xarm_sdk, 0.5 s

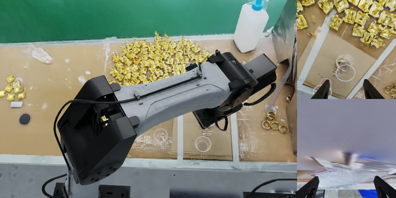R 111 -535 233, 84 -3 -54, 0 -100 5, 95. L 230 -67 68, 14 5 -99, 50 -87 2, 57. Camera 1 3 696, 39 14 -91, 5 -99 -13
right.set_servo_cartesian([110.5, -534.9, 232.9, 174.7, -57.0, 4.5])
right.set_gripper_position(850)
left.set_servo_cartesian([229.9, -66.7, 68.3, 178.6, -8.5, 30.0])
left.set_gripper_position(508)

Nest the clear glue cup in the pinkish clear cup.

right.set_servo_cartesian([110.7, -534.8, 233.1, 174.7, -57.1, 4.5])
left.set_servo_cartesian([229.5, -66.6, 59.4, 179.9, -9.9, 30.1])
left.set_gripper_position(519)
